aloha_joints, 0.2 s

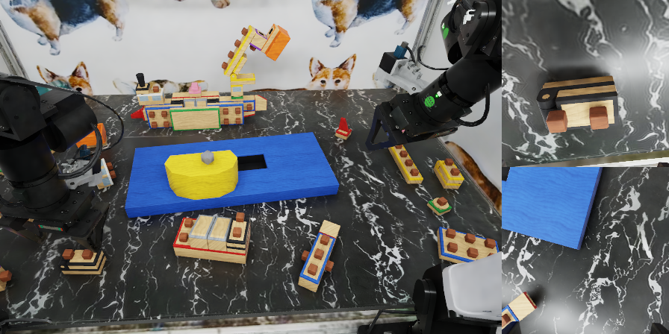R joints -12 69 65 -66 -21 -26, 262 -295 177, 36 28 -89, 37 -92 -14, 79. L joints -24 72 50 -71 0 -12, 155 232 85, -6 1 -100, -20 -98 0, 88. Camera -158 -35 505, 74 -4 -67, -6 -100 0
[-0.420, 1.252, 0.871, -1.245, 0.005, -0.214, 0.96, -0.212, 1.204, 1.128, -1.148, -0.369, -0.457, 0.85]

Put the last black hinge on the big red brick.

[-0.395, 1.220, 0.829, -1.198, -0.005, -0.243, 0.97, -0.212, 1.204, 1.128, -1.148, -0.369, -0.457, 0.86]
